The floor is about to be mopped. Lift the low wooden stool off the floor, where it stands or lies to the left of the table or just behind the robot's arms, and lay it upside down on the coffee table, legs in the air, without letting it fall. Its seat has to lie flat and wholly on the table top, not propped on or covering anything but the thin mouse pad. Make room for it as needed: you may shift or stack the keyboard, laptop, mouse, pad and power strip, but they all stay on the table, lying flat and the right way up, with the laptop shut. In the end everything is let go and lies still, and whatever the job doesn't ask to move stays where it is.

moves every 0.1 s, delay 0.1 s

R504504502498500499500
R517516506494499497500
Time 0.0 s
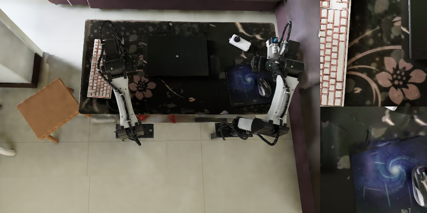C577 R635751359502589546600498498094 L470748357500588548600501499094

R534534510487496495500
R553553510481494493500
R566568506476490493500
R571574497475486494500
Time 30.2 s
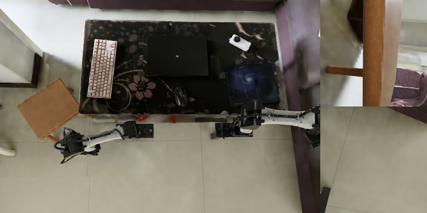C577 R686761275539591486530473409093 L377864291428528564481404520094

L499498502
L499499502
L499499502
L499499502
L499499502
L499499502
L499499502
hold
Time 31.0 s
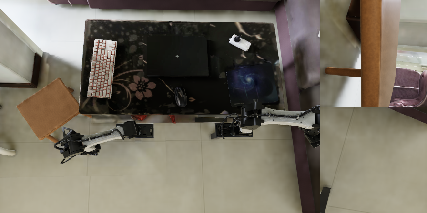C577 R686761275539591486530473409093 L376863291428527564482404521094

L489503510
L479506519
L471509526
L469512530
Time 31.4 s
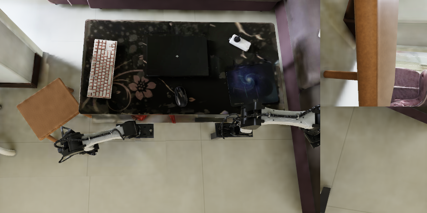C577 R686761275539591486530473409093 L372864293428525565485403521094

L471514526501498497500
L474515519501496495500
L479516514501495494500
L488515507500495493500
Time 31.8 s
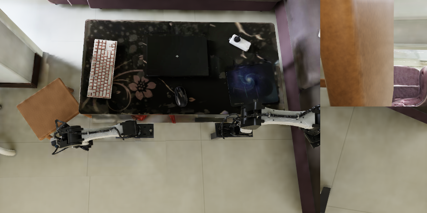C577 R686761275539591486530473409093 L363865303429522567490403521094

L491515506500496493500
L492515506500496493500
L490515507500497494500
L492514508500497494500
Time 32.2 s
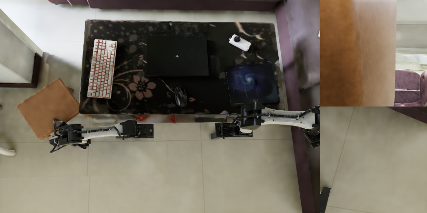C577 R686761275539591486530473409093 L360866305429523566488403521094

L493514507500497494500
L494513506500497494500
L494513506500497494500
L494513506499498494500
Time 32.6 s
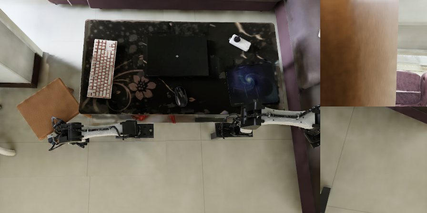C577 R686761275539591486530473409093 L357867307429523566488403521094

L496512505499498495500
L498511503499498495500
L500511502499497495500
L501511501499497495500
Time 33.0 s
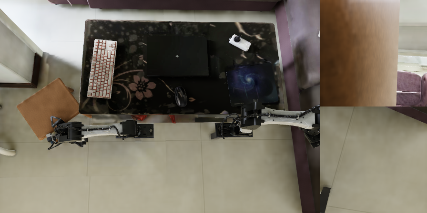C577 R686761275539591486530473409093 L355868308429523566487403521094

L501510501500498495500
L501510501500498495500
L501510501500498495500
L501510501500498495500
L501510501499498495500
L501510501499498496500
L501510501499498496500
L501509501499498496500
L500509501499498496500
L500509501499498496500
L500509501499498496500
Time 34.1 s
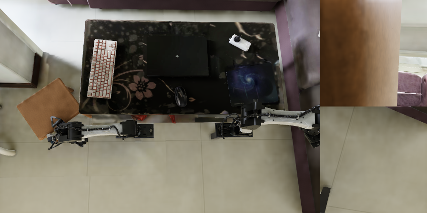C577 R686761275539591486530473409093 L355868308429524566487403521094

L500509501499498496500
L500509501499498496500
L500508501499498496500
L500506501
L500503500
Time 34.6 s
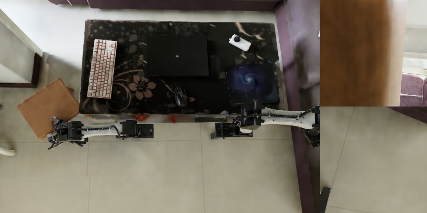C577 R686761275539591486530473409093 L356870309428526565484404521094

hold
hold
L500500500500500500460
L500500500500500500460
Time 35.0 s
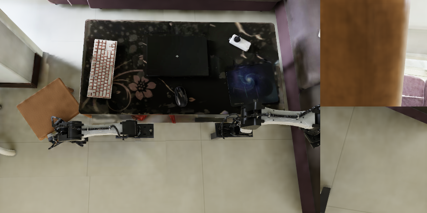C577 R686761275539591486530473409093 L356870309428527564482404521094

L500500500500500500460
L500500500500500500460
L500500500500500500460
L501500500500500500464
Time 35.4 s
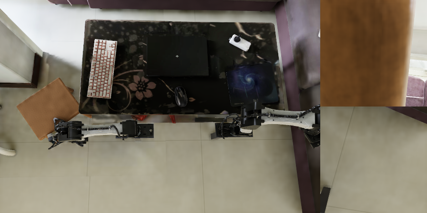C577 R686761275539591486530473409093 L355870309428527564483404521037

L500500500500500500464
L500500500500500500464
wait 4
L492486502501502503490
L471448508503507511490
L447395517505513521490
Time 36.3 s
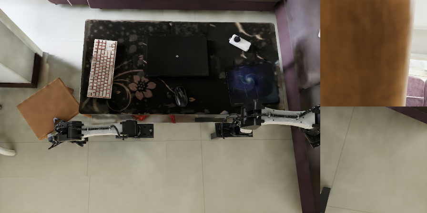C577 R686761275539591486530473409093 L355870309428526565483404521036

L450399515504512520465
L441348521503516530468
L456371512502512527475
L465383508503511528475
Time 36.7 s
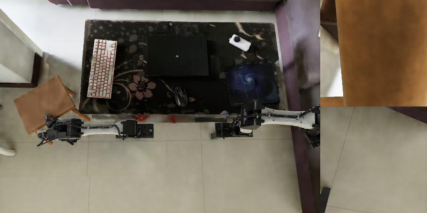C577 R686761275539591486530473409093 L347859314433523571487403519025

L470388506504510529475
L473390506505510531490
L473390506505509531490
L472389505505509530490
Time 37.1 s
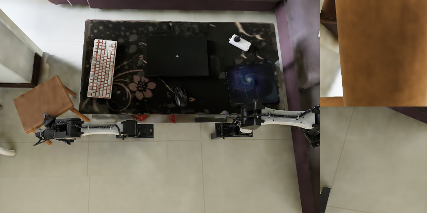C577 R686761275539591486530473409093 L345857314435526571485403521025

L472389506505509530490
L472390505506509530490
L472389505506509530490
L472389505506508530490
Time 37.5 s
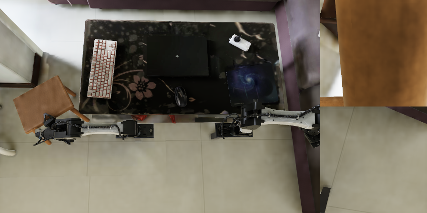C577 R686761275539591486530473409093 L345857314435526572485403522025

L472389505506509530490
L472389505506509530490
L472389505506508530490
L472389505506509530490
L472389505506509530490
L472389505506508530490
L472389505506509530490
L472389505506509530490
L472389505506508530490
L472389506506509530490
L472389505506509530490
L472389504506508530490
L472389505506508530490
L472389505506509530490
L472389505506508530490
L472389505506508530490
L472389505506509530490
L472389504506508530490
L472389504506508530490
L472389505506508530490
L472389505506508530490
L472389505506508530490
L472389504506508530490
L472389504506508530490
L473390505506509530490
L473391506506509530490
L473391506506509531490
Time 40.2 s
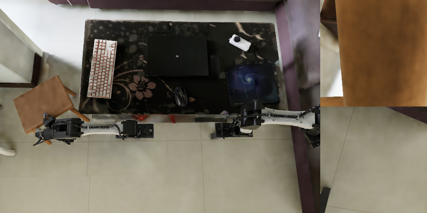C577 R686761275539591486530473409093 L345857314435526572485404522025

L474391506506509531490
L464333515507516541490
L461289521507521548490
L463275523507523551490
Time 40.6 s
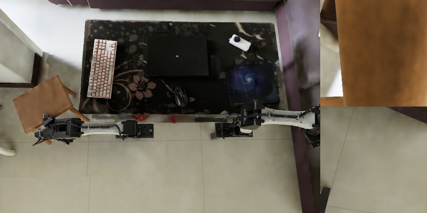C577 R686761275539591486530473409093 L343856314436527572482404521025

L469285520506522555490
L477303517505520559490
L485326515503518556490
L492347513503516552490
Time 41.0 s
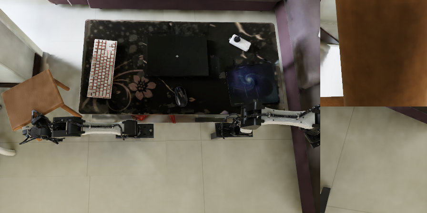C577 R686761275539591486530473409093 L336838316439522576486402517025

L494357512502515549490
L493357511502514549490
L492358510502513549490
L491358510502512549490
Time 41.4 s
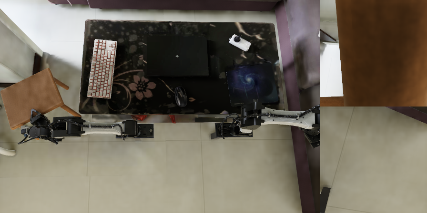C577 R686761275539591486530473409093 L336836317440520578487402516025

L491358510502512550490
L491357509501512550490
L491357509501512550490
L491357509501512550490
L491357509501512550490
L491357509501512550490
L491358509501512550490
L491360508501511549490
L492367507501509548490
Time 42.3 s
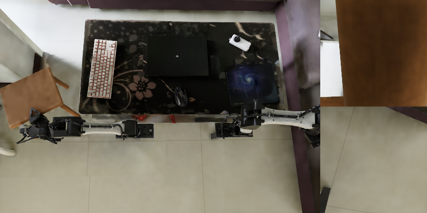C577 R686761275539591486530473409093 L336835317442519579489402515025

L494377505500507546490
L496388503500506543490
L496396502500505540490
L495398499499503540490
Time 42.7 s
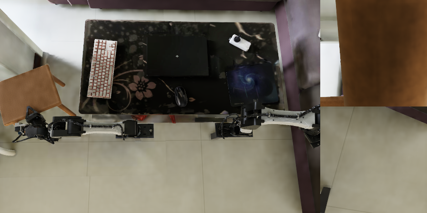C577 R686761275539591486530473409093 L335826319444513582497401514025

L495398499498502540490
L494398499498502540490
L494398500498502540490
L494398500498502540490
L493397495496501540490
L493397495496501540490
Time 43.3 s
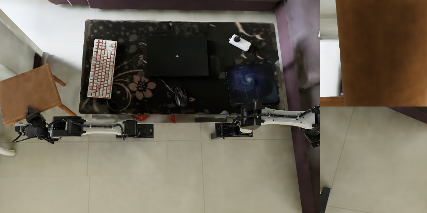C577 R686761275539591486530473409093 L335826319445513583497401514025

L493397495497501540490
L492398488495498540490
L491399479492496540490
L490399468488493540490
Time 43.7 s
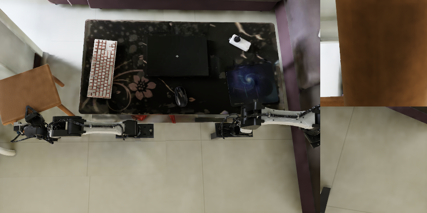C577 R686761275539591486530473409093 L335824319445512583500401515025

L491402470490493539490
L491405464487491538490
L492411459484489537490
L496415453480488536490
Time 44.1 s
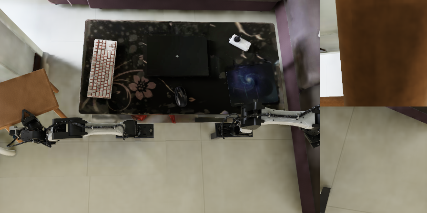C577 R686761275539591486530473409093 L333818311440515578506403523025

L499418448477487535490
L502419443473488534490
L505419441470489534490
L510419440467491533490
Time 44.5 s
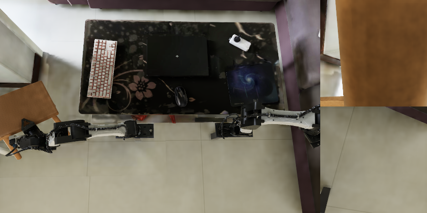C577 R686761275539591486530473409093 L335817296431528567503409540025

L515420442465494533490
L521423446463497531490
L526427450462501529490
L531432455461504526490
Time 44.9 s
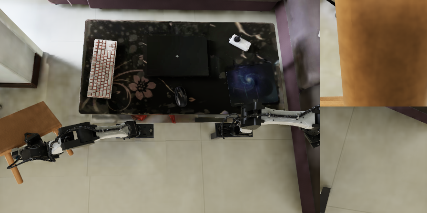C577 R686761275539591486530473409093 L343815276425544548495423564025

L535437459461508523490
L539442463462510520490
L542447467462513518490
L545453471463514516490
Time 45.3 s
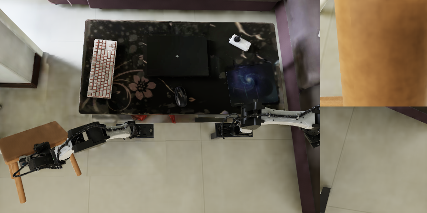C577 R686761275539591486530473409093 L356812263427558535492441581025

L547459475465516513490
L548465479467518511490
L548470484469519509490
L548475488471521507490
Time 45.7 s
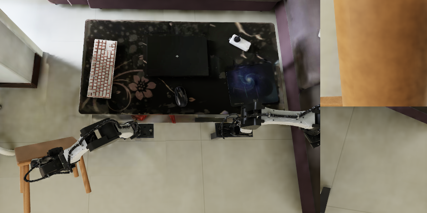C577 R686761275539591486530473409093 L378810253435573523495466594025

L547480493474521505490
L545484496476521504490
L543488499479521503490
L540491502481521503490
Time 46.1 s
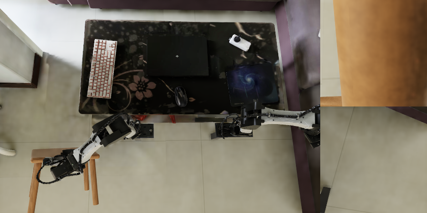C577 R686761275539591486530473409093 L396808251444581517504483598025

L535493503484520502490
L530495504486518503490
L524496504488517503490
L518496504490515504490
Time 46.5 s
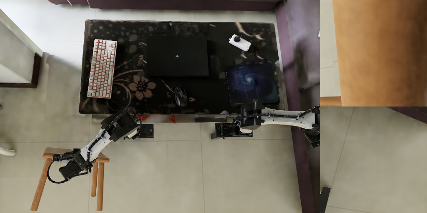C577 R686761275539591486530473409093 L408808251451586515515491599025

L511496503492513505490
L505496503494511506490
L501496502495509507490
L500496502495508507490
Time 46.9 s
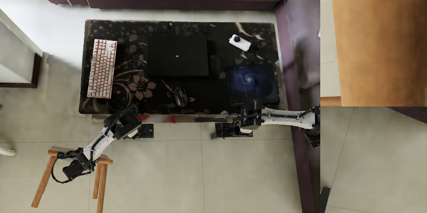C577 R686761275539591486530473409093 L412808252454587515520494598025

L499496502495507507490
L499496502496507507490
L499496502496507507490
L498496501496507507490
